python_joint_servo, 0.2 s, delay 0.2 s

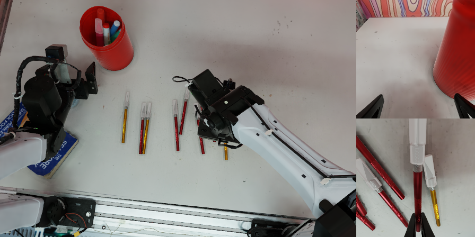R joints 41 107 74 -59 0 47, 246 -89 40, -3 -2 -100, -10 -100 3, 7. L joints -2 91 20 43 -4 -1, 378 304 57, 89 4 -45, 4 -100 -1, 93. Camera 140 4 746, 18 2 -98, 11 -99 0
right.servo_j([0.723, 1.869, 1.289, -1.028, 0.004, 0.818])
right.gripper.move(0.007)
left.servo_j([-0.034, 1.586, 0.357, 0.759, -0.070, -0.024])
left.gripper.move(0.093)

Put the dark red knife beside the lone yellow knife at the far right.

right.servo_j([0.335, 1.813, 1.348, -1.134, 0.015, 0.385])
right.gripper.move(0.000)
